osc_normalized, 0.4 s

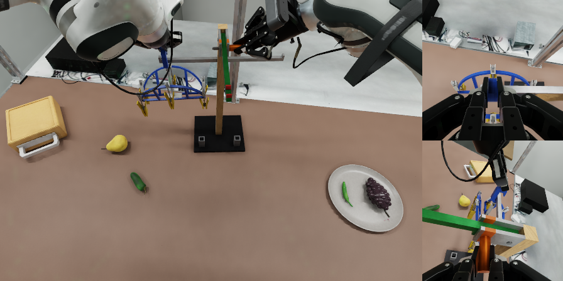R 701 -8 482, 17 74 -65, 89 16 42, 17. L 729 216 443, 64 12 -76, 18 -98 0, 14. Camera 147 -15 839, 56 9 -82, 15 -99 0

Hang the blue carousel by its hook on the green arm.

[0.000, 0.000, 0.000, 0.000, 0.000, 0.000, 1.00, -0.081, -0.012, -0.001, 0.000, 0.000, 0.000, 0.99]
